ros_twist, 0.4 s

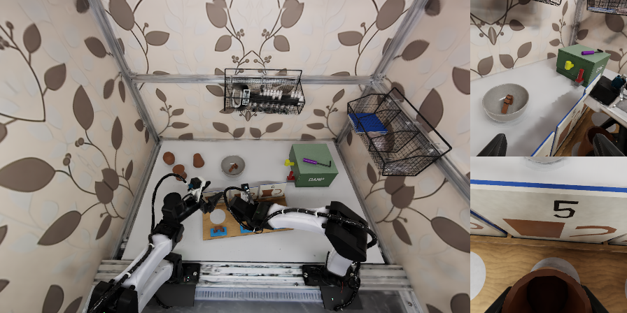R 249 22 84, 61 14 -78, 19 -98 -2, 56. L 269 151 208, 70 -71 -11, -70 -71 11, 74. Camera -124 55 898, 63 1 -77, 1 -100 -1

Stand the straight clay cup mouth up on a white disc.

right_twist: {linear: {x: -0.002, y: -0.006, z: -0.032}, angular: {x: -0.04, y: 0.02, z: 0.00}}
right_gripper: {position: 0.049}
left_twist: {linear: {x: 0.000, y: 0.000, z: -0.001}, angular: {x: 0.00, y: 0.00, z: 0.00}}
left_gripper: {position: 0.075}
